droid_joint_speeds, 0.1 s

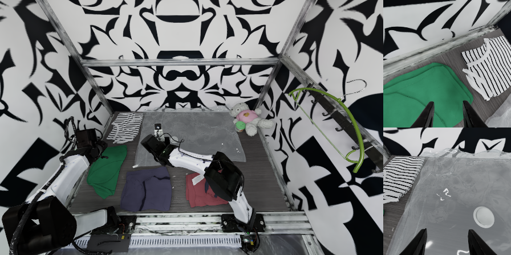R joints 58 120 93 -13 35 32, 386 116 149, 82 22 -53, 19 -98 -11, 49. L joints 14 75 51 -25 -18 -44, 330 442 148, 52 45 -73, 82 -49 29, 35. Camera -54 -57 801, 63 -1 -78, -1 -100 0

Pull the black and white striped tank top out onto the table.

[0.00, 0.00, 0.00, 0.00, 0.00, 0.00, 0.44, 0.00, 0.00, 0.00, 0.00, 0.00, 0.00, 0.59]
